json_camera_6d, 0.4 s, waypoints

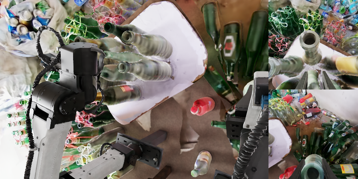R 235 4 367, 35 -78 52, 86 5 -50, 30. L -139 -69 596, -16 -40 90, 41 -86 -31, 26. Camera 694, -50 3 -86
{"right": {"position": [0.235, 0.004, 0.367], "rotation": [-0.367, -0.619, -0.695, 0.863, 0.052, -0.502], "gripper": 0.030}, "left": {"position": [-0.139, -0.069, 0.596], "rotation": [-0.898, -0.318, -0.303, 0.409, -0.859, -0.309], "gripper": 0.026}}

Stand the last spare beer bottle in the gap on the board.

{"right": {"position": [0.235, 0.004, 0.367], "rotation": [-0.367, -0.619, -0.695, 0.863, 0.051, -0.502], "gripper": 0.025}, "left": {"position": [-0.135, -0.070, 0.604], "rotation": [-0.899, -0.314, -0.304, 0.406, -0.858, -0.315], "gripper": 0.020}}
